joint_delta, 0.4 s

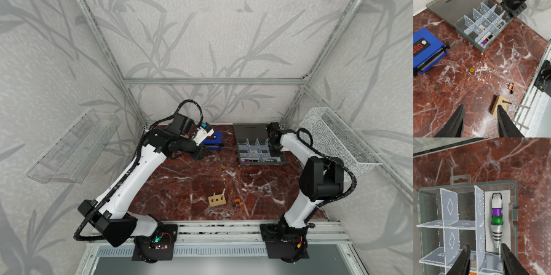R joints 1 108 85 -56 25 94, 396 -366 107, 19 -41 -89, -97 3 -23, 32. L joints -30 85 95 -63 25 11, 283 60 300, 26 -64 -72, -79 -57 23, 36. Camera -45 55 798, 63 1 -77, 0 -100 -1

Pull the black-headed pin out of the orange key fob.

R522383399526491396499 L500500500500500500501
